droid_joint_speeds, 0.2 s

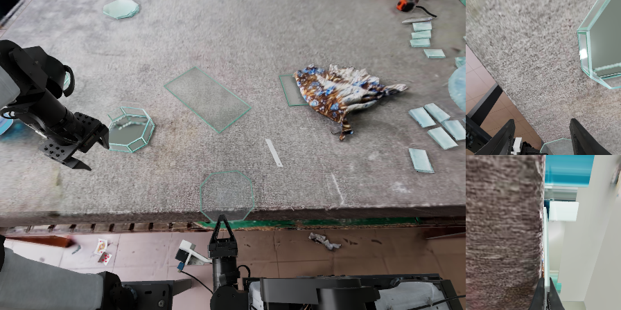R joints 89 150 63 88 86 -93, 174 93 4, 100 5 0, 0 5 100, 3. L joints 14 99 84 -76 0 -51, 302 385 128, -1 0 -100, 91 -42 -1, 60. Camera 59 73 563, 48 -2 -88, -2 -100 1

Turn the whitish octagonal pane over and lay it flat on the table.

[0.00, 0.01, 0.01, 0.00, 0.01, 0.01, 1.00, 0.00, 0.00, 0.00, 0.00, 0.00, 0.00, 0.37]
